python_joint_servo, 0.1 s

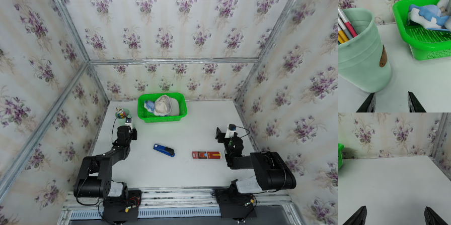R joints 1 85 12 63 4 3, 362 -313 124, 98 -6 -18, -7 -100 -3, 73. L joints -2 82 28 27 -2 4, 389 300 107, 89 2 -46, -2 -100 -9, 41. Camera -122 61 888, 64 -2 -77, -2 -100 1
right.servo_j([0.014, 1.489, 0.203, 1.093, 0.078, 0.047])
right.gripper.move(0.073)
left.servo_j([-0.030, 1.438, 0.484, 0.468, -0.043, 0.069])
left.gripper.move(0.041)

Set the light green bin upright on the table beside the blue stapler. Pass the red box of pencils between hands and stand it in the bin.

right.servo_j([0.008, 1.343, 0.201, 0.871, -0.057, -0.060])
right.gripper.move(0.072)
left.servo_j([-0.081, 1.341, 0.703, 0.017, -0.175, -0.077])
left.gripper.move(0.032)
